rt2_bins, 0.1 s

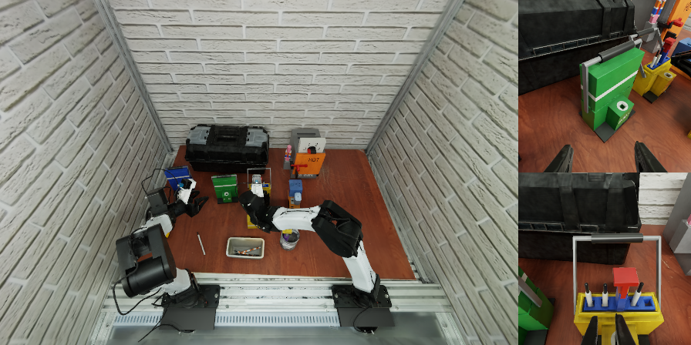R 400 73 115, 94 3 -35, 4 -100 1, 13. L 350 306 134, 72 -59 -36, -60 -79 9, 50. Camera -117 68 885, 62 0 -78, 0 -100 1

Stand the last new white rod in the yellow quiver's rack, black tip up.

0 128 128 128 128 128 128 220 122 129 125 130 140 135 129
